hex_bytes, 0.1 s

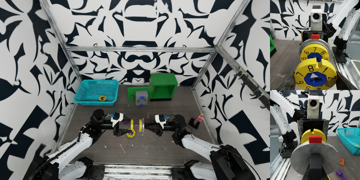R 71 638 270, -100 0 1, 1 3 100, 14. L -23 626 268, 100 8 0, 1 -5 -100, 67. Camera 873, 1 76 65, 100 -1 0

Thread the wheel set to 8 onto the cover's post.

800800800800800800FFF8008078078008008005D4
